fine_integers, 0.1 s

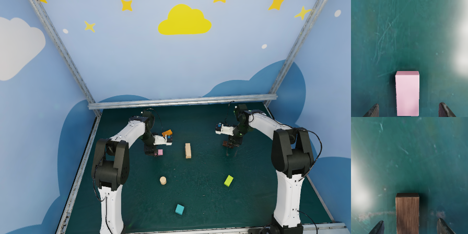R 441 -235 36, 10 23 -97, 92 -39 0, 61. L 411 171 42, 1 -24 -97, -100 -2 0, 61. Camera -45 65 832, 65 -1 -76, -5 -100 -3
44059,-23506,3648,-24907,-16527,-3158,6127,41056,17128,4184,21151,-20784,2562,6082

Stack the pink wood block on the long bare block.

43772,-23631,2296,-24924,-16521,-3056,6178,41183,17149,2684,21209,-20718,2737,6034
